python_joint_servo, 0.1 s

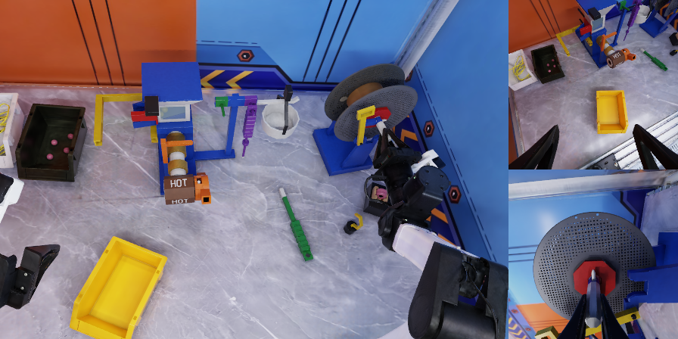R joints -22 98 43 53 -20 94, 465 -427 202, 100 -2 -3, -3 8 -100, 16. L joints -20 57 90 -79 4 4, 197 220 340, 62 -29 -73, -43 -90 0, 86. Camera 6 2 847, 50 -16 -85, -9 -99 14
right.servo_j([-0.380, 1.714, 0.754, 0.929, -0.354, 1.634])
right.gripper.move(0.016)
left.servo_j([-0.349, 0.994, 1.575, -1.387, 0.066, 0.062])
left.gripper.move(0.086)

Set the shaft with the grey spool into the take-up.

right.servo_j([-0.376, 1.738, 0.745, 0.967, -0.350, 1.640])
right.gripper.move(0.001)
